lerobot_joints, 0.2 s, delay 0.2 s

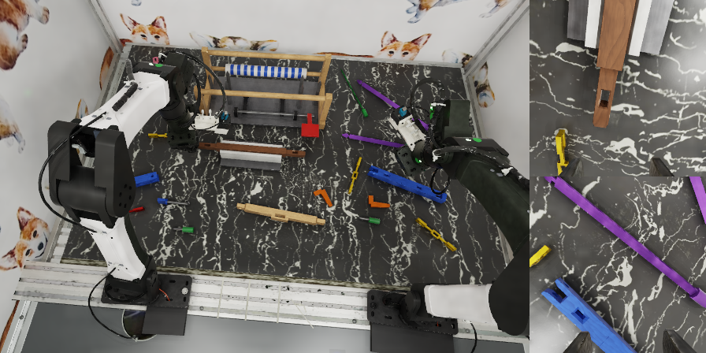R joints 6 85 57 -34 2 -32, 358 -293 109, 47 -1 -88, 49 -83 27, 48. L joints -8 110 85 -63 5 74, 363 252 83, 2 -7 -100, -98 -17 -1, 46. Camera -33 35 801, 40 3 -92, 8 -100 1
{"right_j1.pos": 6.2, "right_j2.pos": 85.4, "right_j3.pos": 57.4, "right_j4.pos": -33.7, "right_j5.pos": 1.8, "right_j6.pos": -31.6, "right_grip.pos": 53, "left_j1.pos": -7.9, "left_j2.pos": 109.8, "left_j3.pos": 85.2, "left_j4.pos": -63.2, "left_j5.pos": 5.0, "left_j6.pos": 73.9, "left_grip.pos": 51}

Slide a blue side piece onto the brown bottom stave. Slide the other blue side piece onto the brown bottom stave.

{"right_j1.pos": 7.6, "right_j2.pos": 88.6, "right_j3.pos": 65.0, "right_j4.pos": -49.8, "right_j5.pos": 4.3, "right_j6.pos": -41.5, "right_grip.pos": 52, "left_j1.pos": -0.7, "left_j2.pos": 103.5, "left_j3.pos": 78.7, "left_j4.pos": -62.3, "left_j5.pos": -3.4, "left_j6.pos": 78.3, "left_grip.pos": 52}
